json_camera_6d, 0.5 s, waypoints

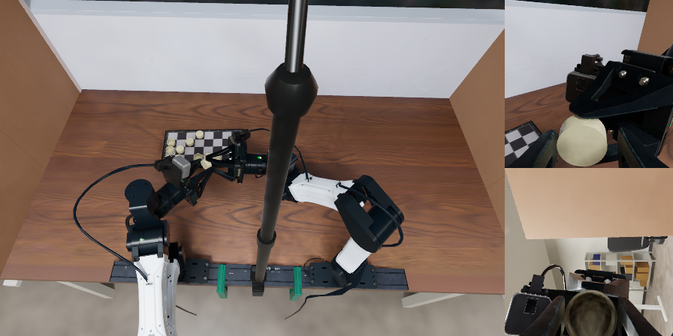R -110 -16 798, -99 -5 -12, -13 60 79, 30. L -126 -2 783, 66 -62 42, 75 52 -42, 38. Camera 996, 1 -51 -86
{"right": {"position": [-0.110, -0.016, 0.798], "rotation": [-0.037, -0.802, 0.596, -0.125, 0.595, 0.794], "gripper": 0.030}, "left": {"position": [-0.126, -0.002, 0.783], "rotation": [-0.037, -0.593, -0.805, 0.747, 0.518, -0.416], "gripper": 0.038}}

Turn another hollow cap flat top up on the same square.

{"right": {"position": [-0.110, -0.015, 0.797], "rotation": [-0.042, -0.802, 0.596, -0.125, 0.596, 0.793], "gripper": 0.026}, "left": {"position": [-0.126, -0.002, 0.783], "rotation": [-0.037, -0.592, -0.805, 0.747, 0.518, -0.415], "gripper": 0.021}}
